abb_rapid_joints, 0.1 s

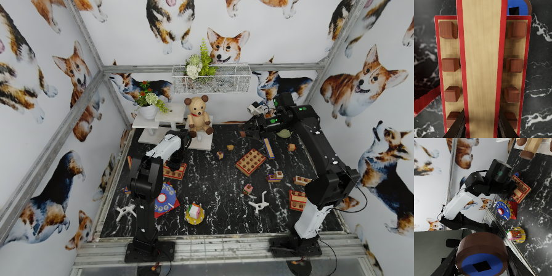R joints 9 104 117 -74 -70 14, 344 -84 372, 0 95 -31, 28 -30 -91, 51. L joints -17 117 93 -69 -14 -93, 369 234 78, 2 26 -96, 97 -25 -5, 31. Camera -130 71 884, 65 -2 -76, -3 -100 0
T_ROB_R: MoveAbsJ [9.2,104.4,116.5,-73.5,-69.7,13.8], vmax, fine, tool0;
T_ROB_R: g_MoveTo 51.2;
T_ROB_L: MoveAbsJ [-17.1,116.9,92.6,-69.1,-14.2,-93.1], vmax, fine, tool0;
T_ROB_L: g_MoveTo 31.0;

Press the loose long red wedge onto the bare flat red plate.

T_ROB_R: g_MoveTo 9.0;
T_ROB_L: MoveAbsJ [-13.1,112.9,87.7,-68.2,-14.3,-100.1], vmax, fine, tool0;
T_ROB_L: g_MoveTo 0.0;
